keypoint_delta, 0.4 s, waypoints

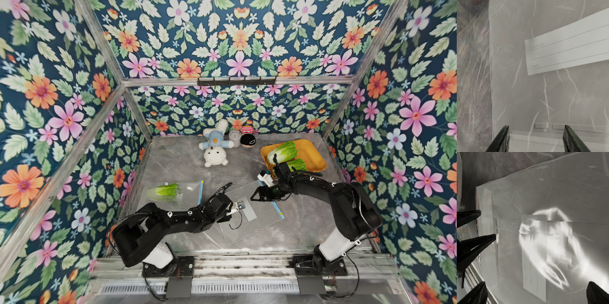R 133 825 392, -69 73 0, 70 66 29, 83. L -13 852 370, 38 73 57, 26 51 -82, 48. Camera 890, -1 77 64, 100 1 0

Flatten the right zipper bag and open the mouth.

R499516502496496506502501512 L493511495492511481494512493
